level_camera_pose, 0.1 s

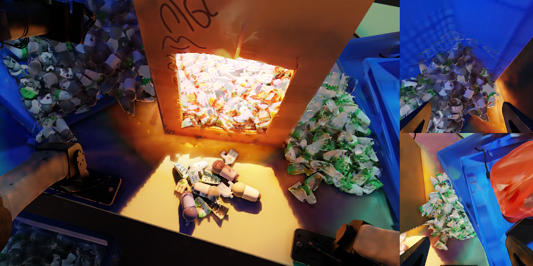R 417 394 288, 12 88 47, 96 1 -27, 92. L -248 410 452, 25 61 76, 95 1 -32, 84. Camera 717, 0 90 43, 100 0 0
R604599322512588547596501473092 L438603363525561576595501468084

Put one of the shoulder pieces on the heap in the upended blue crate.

L439603357522561576593509465075
